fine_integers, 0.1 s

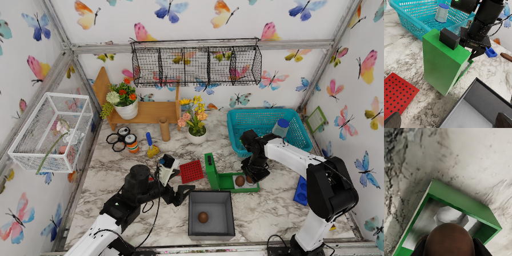R 290 -188 57, 0 0 -100, -87 -50 0, 42. L 214 91 203, 46 -81 -36, -78 -56 28, 91. Camera -132 63 886, 65 -1 -76, -2 -100 -1
28963,-18816,5733,27174,-15674,-30,4194,21395,9144,20294,19820,-7852,11355,9113

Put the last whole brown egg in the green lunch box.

28796,-19219,4335,27033,-15647,-115,3718,21242,9131,20619,19717,-7920,11456,9124
